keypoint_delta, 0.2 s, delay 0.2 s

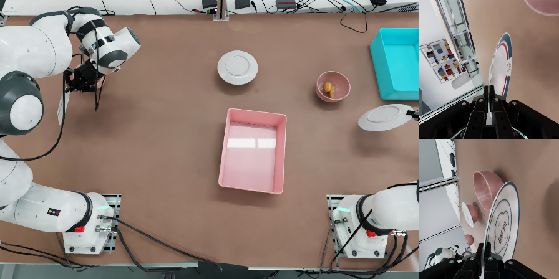R 707 850 376, -79 44 43, 21 85 -49, 6. L -564 850 489, -83 44 -33, 51 85 -14, 6. Camera 1046, -2 95 32, 100 2 0

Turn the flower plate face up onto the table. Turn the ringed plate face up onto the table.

R498500500500505497498496503 L500501500497493498503503497
